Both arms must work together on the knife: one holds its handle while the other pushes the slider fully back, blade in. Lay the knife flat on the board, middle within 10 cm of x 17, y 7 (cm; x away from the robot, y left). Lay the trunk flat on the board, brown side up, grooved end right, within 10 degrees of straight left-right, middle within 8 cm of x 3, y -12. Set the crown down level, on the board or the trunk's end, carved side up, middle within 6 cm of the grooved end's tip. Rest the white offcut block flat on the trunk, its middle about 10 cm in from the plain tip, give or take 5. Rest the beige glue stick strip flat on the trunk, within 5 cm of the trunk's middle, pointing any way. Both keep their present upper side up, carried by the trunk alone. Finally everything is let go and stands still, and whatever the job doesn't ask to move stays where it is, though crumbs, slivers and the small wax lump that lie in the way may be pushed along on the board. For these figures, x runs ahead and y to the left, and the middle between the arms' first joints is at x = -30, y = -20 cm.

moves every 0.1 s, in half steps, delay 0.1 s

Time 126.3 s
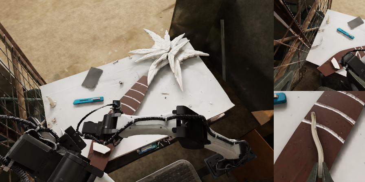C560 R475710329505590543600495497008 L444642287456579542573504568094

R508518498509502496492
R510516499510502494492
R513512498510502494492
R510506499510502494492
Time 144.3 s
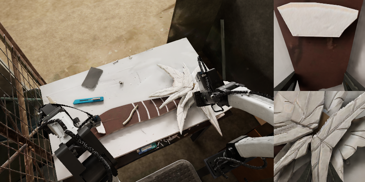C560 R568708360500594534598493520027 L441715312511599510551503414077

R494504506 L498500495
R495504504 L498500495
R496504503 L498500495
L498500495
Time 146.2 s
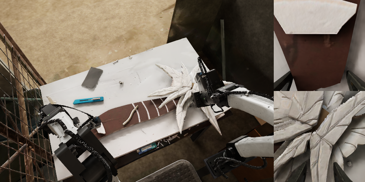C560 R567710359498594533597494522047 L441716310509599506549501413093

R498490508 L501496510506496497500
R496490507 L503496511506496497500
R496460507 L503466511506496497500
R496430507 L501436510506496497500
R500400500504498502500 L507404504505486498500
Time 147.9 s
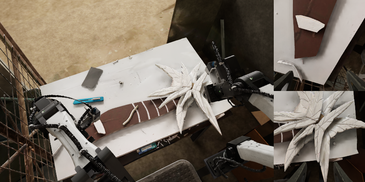C560 R570682352496594533596494528047 L448689304509599507570499429093

R498488499 L497480505508496502500
R498494499 L495488504506496501500
L496496503
hold
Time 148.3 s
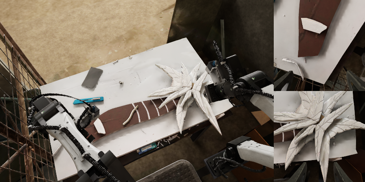C560 R570680352496594534596494529047 L448687305507599512572503430093

hold
hold
hold
hold
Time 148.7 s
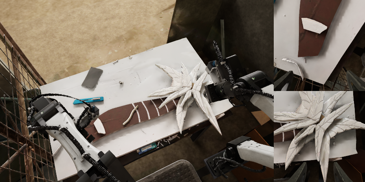C560 R570680351495594534596494529047 L448687305508599512572503431093

hold
hold
hold
hold
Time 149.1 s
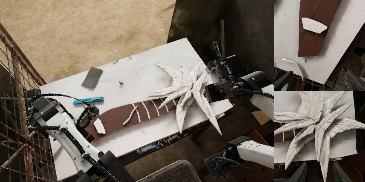C560 R570680351495594534596494529047 L448687305508599512572503431093

hold
hold
hold
hold
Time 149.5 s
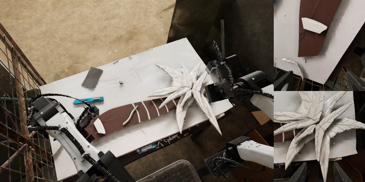C560 R570680351495594534596494529047 L448687305508599512572503431093

done
